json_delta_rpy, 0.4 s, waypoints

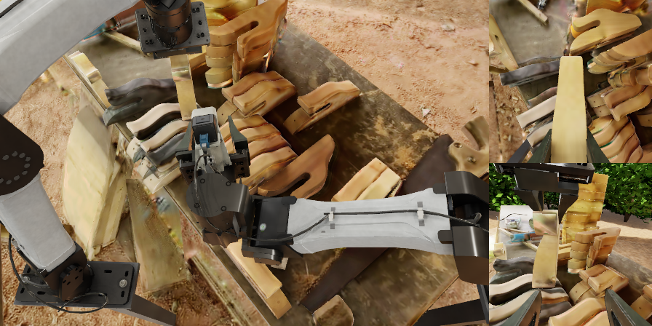R 228 171 179, 99 17 -2, 17 -98 6, 63. L 355 235 225, 42 15 -90, 25 -97 -4, 29. Camera -97 95 657, 47 3 -88, 4 -100 -2

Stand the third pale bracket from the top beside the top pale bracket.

{"right": {"position": {"x": -4.0, "y": -0.1, "z": 17.9}, "rotation": {"roll": -1.7, "pitch": -1.0, "yaw": 0.5}, "grip": 0.69}, "left": {"position": {"x": 5.0, "y": 130.3, "z": 10.0}, "rotation": {"roll": -0.3, "pitch": -3.8, "yaw": 9.8}, "grip": 0.00}}
